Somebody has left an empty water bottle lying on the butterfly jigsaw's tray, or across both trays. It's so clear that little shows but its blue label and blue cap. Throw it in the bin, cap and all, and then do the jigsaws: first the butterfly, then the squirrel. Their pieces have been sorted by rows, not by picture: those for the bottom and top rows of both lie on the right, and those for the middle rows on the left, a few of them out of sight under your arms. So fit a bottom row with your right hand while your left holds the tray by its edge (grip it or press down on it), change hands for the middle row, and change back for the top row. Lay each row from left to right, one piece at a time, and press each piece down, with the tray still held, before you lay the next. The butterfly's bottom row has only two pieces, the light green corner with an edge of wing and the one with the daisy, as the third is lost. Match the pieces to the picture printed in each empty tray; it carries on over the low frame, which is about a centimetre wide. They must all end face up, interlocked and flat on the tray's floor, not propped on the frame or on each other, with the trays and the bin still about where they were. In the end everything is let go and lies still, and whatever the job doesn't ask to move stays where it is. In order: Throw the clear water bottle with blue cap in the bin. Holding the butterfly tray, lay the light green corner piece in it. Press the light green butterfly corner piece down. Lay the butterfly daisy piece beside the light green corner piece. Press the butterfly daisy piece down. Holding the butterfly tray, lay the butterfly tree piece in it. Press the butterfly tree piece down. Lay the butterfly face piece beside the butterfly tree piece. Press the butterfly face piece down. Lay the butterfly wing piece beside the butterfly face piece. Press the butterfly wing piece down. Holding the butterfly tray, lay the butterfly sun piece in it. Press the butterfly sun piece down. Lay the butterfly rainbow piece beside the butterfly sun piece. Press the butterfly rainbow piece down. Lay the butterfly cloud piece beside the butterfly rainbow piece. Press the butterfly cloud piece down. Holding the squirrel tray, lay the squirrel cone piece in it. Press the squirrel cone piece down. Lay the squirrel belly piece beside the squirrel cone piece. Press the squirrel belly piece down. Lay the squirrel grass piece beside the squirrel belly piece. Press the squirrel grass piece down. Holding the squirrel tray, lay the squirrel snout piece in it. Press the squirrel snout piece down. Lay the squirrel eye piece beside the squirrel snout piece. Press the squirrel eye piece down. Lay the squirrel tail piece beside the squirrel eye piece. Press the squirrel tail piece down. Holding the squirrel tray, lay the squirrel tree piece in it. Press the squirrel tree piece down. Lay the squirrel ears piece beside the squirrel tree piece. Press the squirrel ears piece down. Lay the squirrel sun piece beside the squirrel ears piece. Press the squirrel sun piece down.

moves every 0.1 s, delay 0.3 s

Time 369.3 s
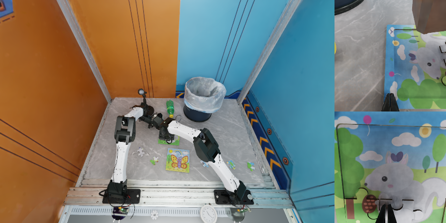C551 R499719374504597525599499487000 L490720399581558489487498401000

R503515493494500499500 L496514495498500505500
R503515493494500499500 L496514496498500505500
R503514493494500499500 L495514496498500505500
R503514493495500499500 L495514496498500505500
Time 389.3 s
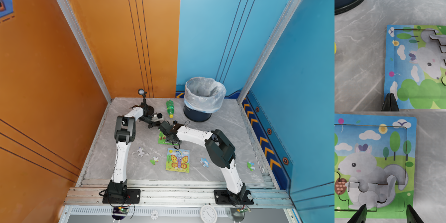C551 R510713371504593537599501487047 L490720399581558489487498401000

R502510489491498501494 L495514495498500505500
R500508492494499502494 L495514495498500505500
R500509493495499502494 L496514495498500505500
R500510494496500501494 L496514495498500505500
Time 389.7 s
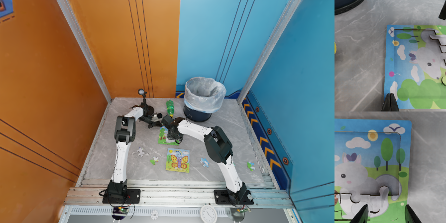C551 R513715372504596526599499486042 L490720399581558489487498401000

R500509495496500501494 L496514495498500505500
R499507497497500502494 L495514496498500505500
R500506497497500502494 L495514496498500505500
R499505497497500502494 L495514496498500505500
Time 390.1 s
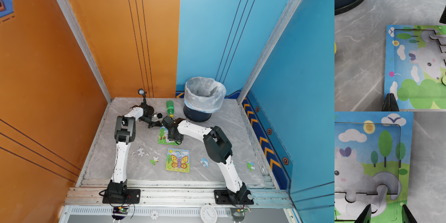C551 R513718371505597524599498487034 L490720399581558489487498401000

R499505497497500502494 L495514495498500505500
R499505497497500502494 L496514495498500505500
R499505497497500502494 L496514495498500505500
R501506495496500501494 L496514495498500505500
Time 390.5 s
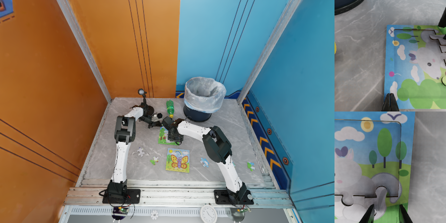C551 R513719371505597524599498487027 L490720399581558489487498401000

R502509496496500500494 L495514495498500505500
R503512497495500499494 L495514496498500505500
R503512497495500499494 L495514496498500505500
R503514496494500499494 L495514495498500505500
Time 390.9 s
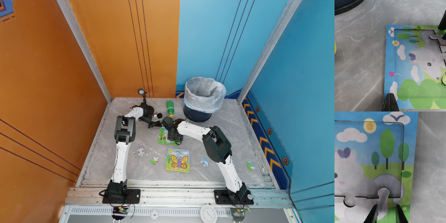C551 R513719371504597524599499487020 L490720399581558489487498401000

R505517494494500498494 L495514495498500505500
R506516494494500498495 L495514495498500505500
R507516494494500497495 L496514495498500505500
R508516494494500497495 L496514495498500505500
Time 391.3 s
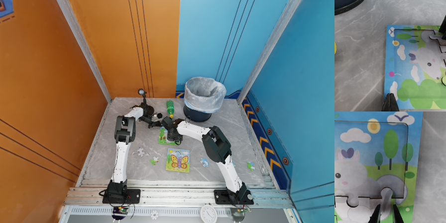C551 R512719371503597524599500487012 L490720399581558489487498401000

R509516494494500497495 L495514495498500505500
R510516494494501496500 L495514496498500505500
R511516493494501496500 L495514495498500505500
R511516493494501496500 L496514495498500505500
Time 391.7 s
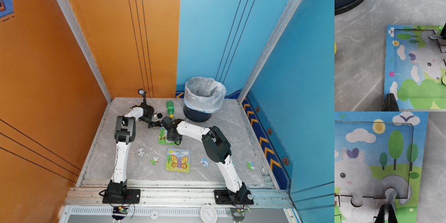C551 R511719372502597525599501488000 L490720399581558489487498401000

R511515494494501496500 L495514495498500505500
R510514494494501496500 L495514495498500505500
R510514494494501496500 L495514495498500505500
R510514494495501497500 L496514495498500505500
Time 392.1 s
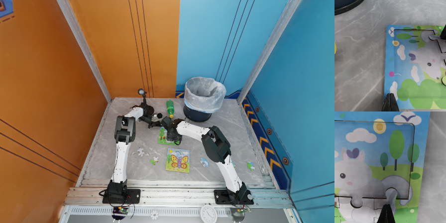C551 R511719372502597524599501488000 L490720399581558489487498401000

R510514494495501497500 L496514495498500505500
R510514494495501497500 L495514495498500505500
R510514494495501497500 L495514496498500505500
R510514494495501497500 L495514495498500505500
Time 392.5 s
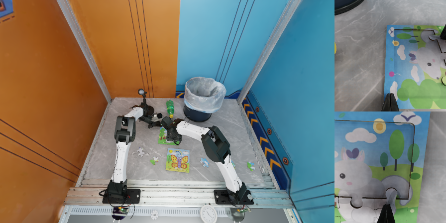C551 R511719372502597524599501488000 L490720399581558489487498401000

R511514494495501497500 L496514495498500505500
R511514494495501497500 L495514495498500505500
R506501497498501500500 L495514495498500505500
R501488501501500502500 L495514495498500505500
R496475505504500505500 L496514495498500505500
R492463508507500507500 L496514495498500505500
R491458509508500508500 L495514495498500505500
R491454510508500509500 L495514496498500505500
R492451512510497508500 L495514495498500505500
R493449513511494508500 L496514495498500505500
R495449515512490507500 L497499497500500503500
R497450517513487506500 L499484499503500501500
R498454516513487505500 L500475500504500499500
R499457518516483506500 L500462501505500500500
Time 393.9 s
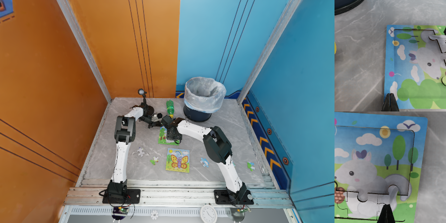C551 R510715372500596527600502493000 L490720399581558489487498401000

R498458520518479506500 L500450501505500500500
R498458522520476508500 L501451501505500499500
R495456527521475510500 L502451503506500498500
R492457527521474511500 L503453503506500496500
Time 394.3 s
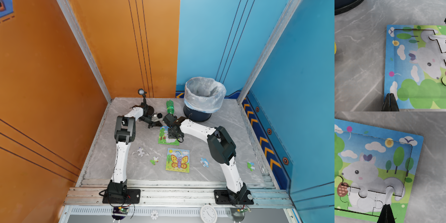C551 R512712374497595531600501506000 L490720399580558489487498401000

R489458527521473512500 L504454504507500496500
R488458526522472514500 L504455505507500495500
R487458525522471515500 L505455505508500495500
R487456526522471516500 L503452500508498498540
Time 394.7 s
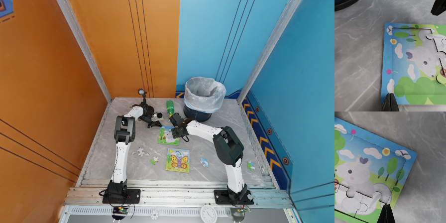C551 R517711378487591539595500531000 L489719398579560487487496401000

R485455527523471517500 L502454492506496502540
R485455526523471518500 L500460479503491507536
R485455524523470519500 L497472471501488513516
R483453520520477517500 L498487479500490511509
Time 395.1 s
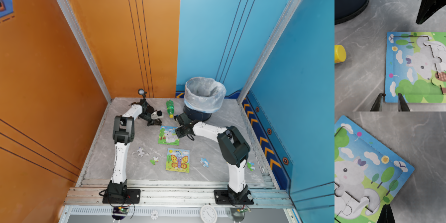C551 R521713382472587542585502552000 L489707398579561492489502401039

R483453520520477518500 L497493481501487513500
R483455519520475518500 L494501477500484516500
R485459515517480516500 L493506479498486513500
R489464516516479516500 L494502480500485514500
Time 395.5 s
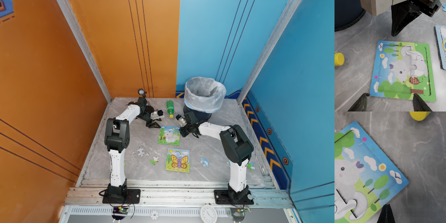C551 R522712386456579542572504569000 L489697389573568499497502400055

R489471514515477516500 L493505480501483514500
R488474512513480514500 L492510480500485513500
R490477513513479515500 L492508478500484512500
R489473515514477517500 L491508478500481512500
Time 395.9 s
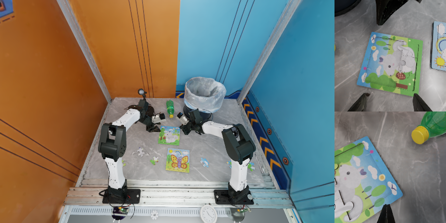C551 R523709389441571540559504580000 L487698378562578505510498401055

R488469516515479517500 L491510478499482511500
R489469516514482516500 L492509476499482510500
R488469512514483515500 L491511476500480509500
R487470511513484514500 L489513474499480509500
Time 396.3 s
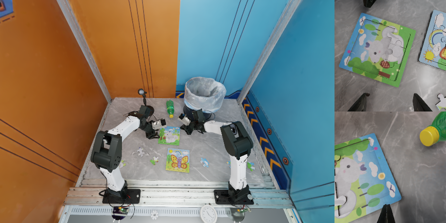C551 R525714392431565531546507588000 L485700366551586509523497403055

R488469510512487512500 L490513472500480507500
R489468508510491510500 L490513473501479504500
R489466508510493509500 L489515471501478503500
R490466508509495508500 L490517471502477502500
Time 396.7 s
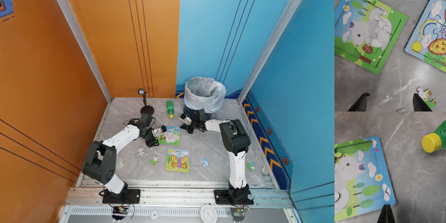C551 R525715393423559526536506593000 L483702355541590514537497407055

R490467508509495508500 L491518473503477501500
R490467508509496508500 L491521473503477500500
R492470508508496507500 L493515486503481500500
R495477505506498505500 L495516490504482499500
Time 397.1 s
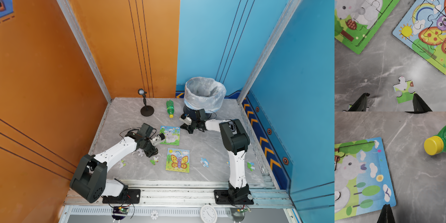C551 R524714393422557525534505594000 L480706341535592519553497415055

R497482503504499503500 L496517492504483499500
R499487501 L496519490504486499500
R500490501 L497518498504489499500
R501494501 L499517507505492499500
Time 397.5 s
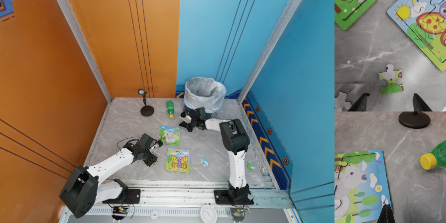C551 R522710395418551525530502595000 L478711333532592523564497424055

R501504500 L500515510505494499500
R501511500 L501513510504496499500
R501515500 L501510509504497500500
R501518499 L501509508503497500500
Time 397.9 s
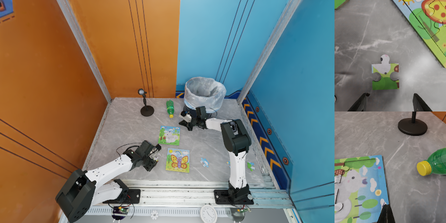C551 R522707395417550526530500595000 L476716330530592526569497428055

R502522497497500499500 L500508506503497500500
R502526496496500498500 L499508505503498500500
R502530495495500498500 L499507504503498500500
R503532494495501498500 L499506504503498500500
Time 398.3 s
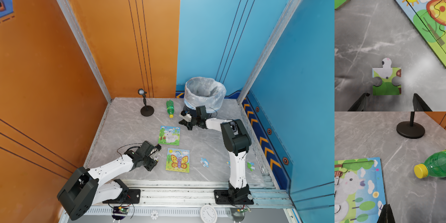C551 R522706396417548528530497595000 L477717331531591527570497429055

R503532494494501498500 L499506505503498500500
R503531493494501498500 L499505505503498500500
R503529494494500497500 L500504504
R503529494493500497500 L500502504
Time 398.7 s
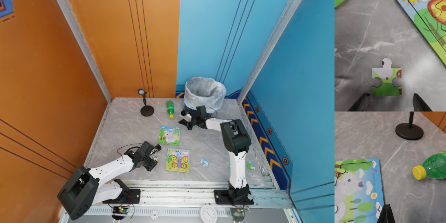C551 R522706396417547528530496595000 L477718331531591528570498429055

R503529493493501497500 L501501502
R502525494494501498500 L500501501
R502516495496501498500
R501506499
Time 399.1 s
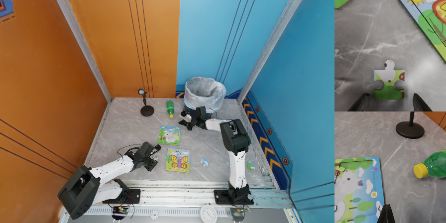C551 R522709396417548527530498595000 L477719332531590530571499430055

hold
hold
hold
R499505500
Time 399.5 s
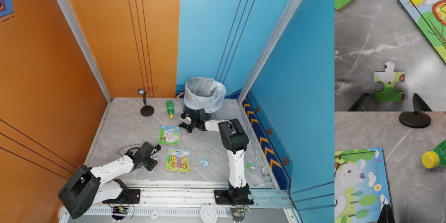C551 R522713395417550526530501595000 L477719332531590530571499430055

R498509499500499500500
R497511499
R497512498 L498503499
R497510498 L497506500
R497506499 L497507500
R497505499 L500505502
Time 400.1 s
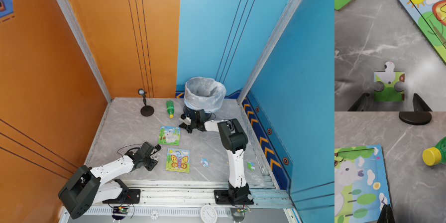C551 R522716395418551525530501595000 L477719332531590530571499430055

R497505499 L501502504
R497504498 L502501504
R497504498 L501501504
R497504498 L501501503
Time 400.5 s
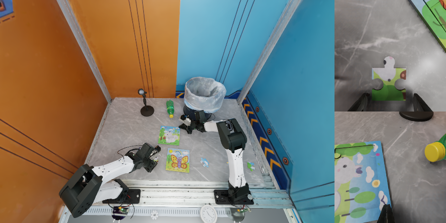C551 R522718395418551526530501595000 L476722331530591528572499430055

R497503498 L500501502
R497503498
R497503498
R497503498
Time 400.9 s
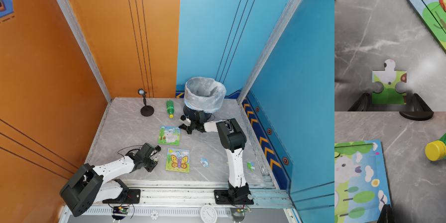C551 R522718395418551526530501595000 L476722332530591529572499430055

R497503497
R498503498
R499503498
R500503498
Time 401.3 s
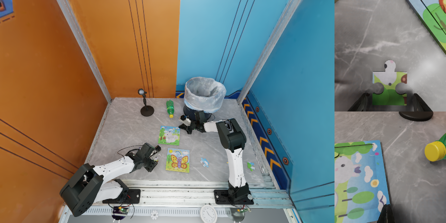C551 R522718395418550526530500595000 L476722332531590530572499430055

R500503498
R500503498
R500503498
R500503498
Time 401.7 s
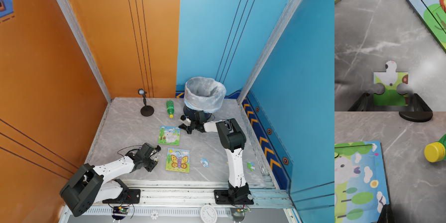C551 R522718395417550526530500595000 L476722332531590530571499430055

R500502498
R500502498
R500503498
R500503498 L500500499499500501495
R500502498 L500501499499500501495
R500502498 L500500499499500501494
R500502498 L500501499499500501494
R500502498 L500501499499500501494
R500502498 L500500499499499501494
R500502498 L499500499499499501494
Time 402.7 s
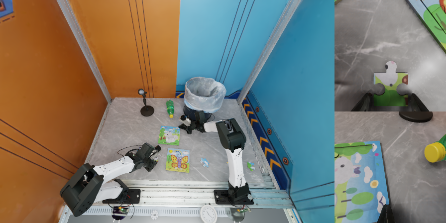C551 R522718395417550526530500595000 L476722332531590530571499430047

R500502498 L499500499499499501495
R500502498
R500502498
R500502498 L498500499
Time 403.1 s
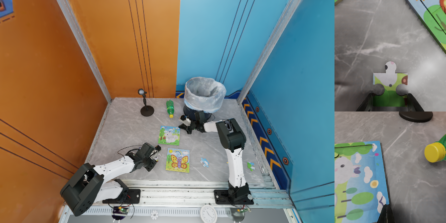C551 R522718395417550526530500595000 L477722333531590530571499430041

R502507497498501499500 L498491499503499498495
R504512496496501498500 L498482499507499494507
R504513495496501498500 L499474499507500494500
R504514495496501497500 L502468503507500495500
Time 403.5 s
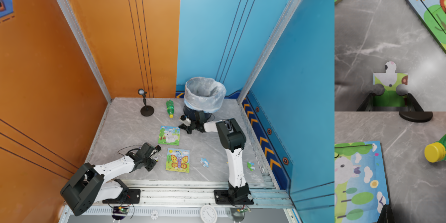C551 R522718395417550526530500595000 L476722332530591530571499430040

R504513495496501498500 L506473511504504497500
R504513496496501498500 L510475521503507498500
R504513496496501498500 L515476533503513498500
R504513496496501498500 L519476540503519497500
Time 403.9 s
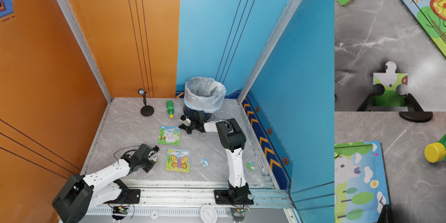C551 R522718395417550526530500595000 L474716330531590531571500430040

R504513496496501497500 L523476545504525497500
R504513496496501497500 L525476547504529496500
R504513496496501497500 L522480534505525496500
R504513496496501497500 L521482533505525495500
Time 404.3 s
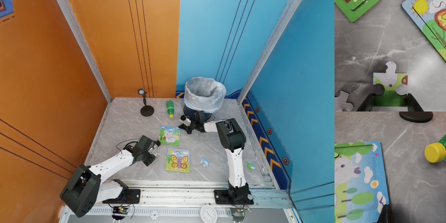C551 R522719395417549526530500595000 L476713340531592525565499424040

R504513496496502497500 L520483534504527496500
R504513496496502497500 L518484531504522496500
R504513496496502497500 L519485535505523495500
R504513496496502497500 L518487534504525495500
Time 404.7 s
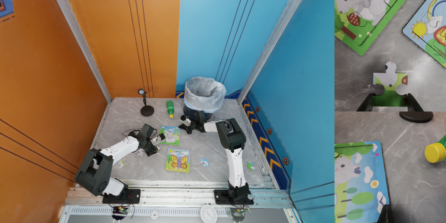C551 R522719395417549526530499596000 L480711351534593515547497412040

R504513496496502497500 L516488530504521495500
R504513496496502497500 L517489533505522495500
R504513496496502497500 L517490532504525495500
R504513496496502497500 L517490530504521494500
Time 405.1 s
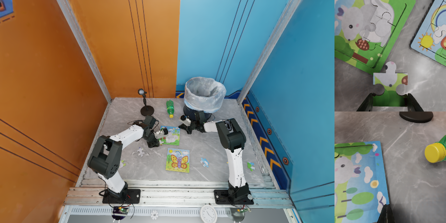C551 R522719395417549526530499596000 L484710362536593508530497405040

R504513496496502497500 L515493532504522494500
R504513496496502497500 L515494529502523494500
R504513496496502497500 L515493528503520494500
R504513496496502497500 L514495525503519494500
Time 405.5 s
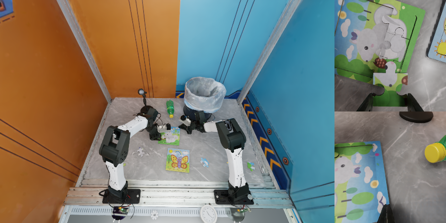C551 R522719395417549526530499596000 L487711370537593502512497401040

R504513496496502497500 L511496518502517494500
R504513496496502497500 L511495516502514494500
R504513496496502497500 L508500510502510494500
R504513496496502497500 L505503503502506494500
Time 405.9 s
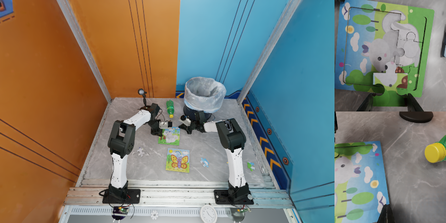C551 R522719395417549526530499596000 L490712379537593495495497400040

R504513496496502497500 L505504503502504494500
R504513496496502497500 L505503504502503494500
R504513496496502497500 L506505504502503494500
R504513496496502497500 L506506505502503493500
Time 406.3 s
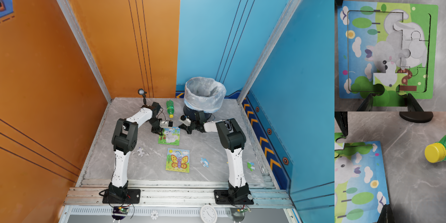C551 R522719395417549526530499596000 L491714381536593493489496401040

R504513496496502497500 L506506504502502493500
R504513496496502497500 L506504505503502493500
R504513496496502497500 L506504505503502494500
R504513496496502497500 L506504506503502494500
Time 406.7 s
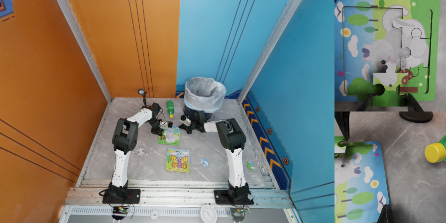C551 R522719395417549526530499596000 L490716381537593492489496401040

R504513496496502497500 L506503506503502494500
R504513496496502497500 L506501505503502494500
R504513496496502497500 L506499504503502494500
R504513496496502497500 L506498504503502494500
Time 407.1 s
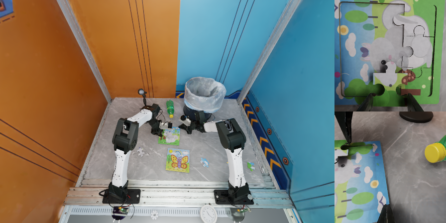C551 R522719395417549526530499596000 L490718381537593492489496401040

R504513496496502497500 L506497504502502494500
R504513496496502497500 L506496505502502494500
R504513496496502497500 L506497504502502495500
R504513496496502497500 L505497504502501496500
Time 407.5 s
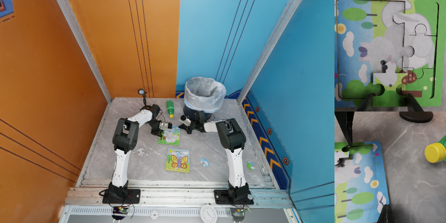C551 R522719395417549526530499596000 L490719381537592492488496401040

R504513496496502497500 L504498502501501497500
R504513496496502497500 L502499501
R504513496496502497500
R504513496496502497500
